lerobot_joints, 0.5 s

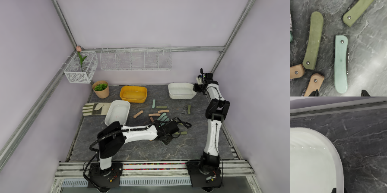R joints -14 149 138 -47 -17 -4, 620 -401 78, 57 17 -80, -2 -98 -22, 6. L joints -69 105 74 -35 -9 -17, 177 -81 82, 27 -31 -91, -77 -64 -1, 47. Camera -124 70 875, 64 -1 -77, -2 -100 1
{"right_j1.pos": -13.7, "right_j2.pos": 148.8, "right_j3.pos": 138.5, "right_j4.pos": -47.1, "right_j5.pos": -17.4, "right_j6.pos": -3.6, "right_grip.pos": 6, "left_j1.pos": -68.7, "left_j2.pos": 104.9, "left_j3.pos": 73.7, "left_j4.pos": -34.9, "left_j5.pos": -9.1, "left_j6.pos": -16.7, "left_grip.pos": 50}

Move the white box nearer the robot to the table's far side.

{"right_j1.pos": -13.4, "right_j2.pos": 149.7, "right_j3.pos": 134.4, "right_j4.pos": -41.2, "right_j5.pos": -18.0, "right_j6.pos": -2.9, "right_grip.pos": 0, "left_j1.pos": -68.1, "left_j2.pos": 115.7, "left_j3.pos": 73.4, "left_j4.pos": -23.7, "left_j5.pos": -8.8, "left_j6.pos": -16.0, "left_grip.pos": 49}
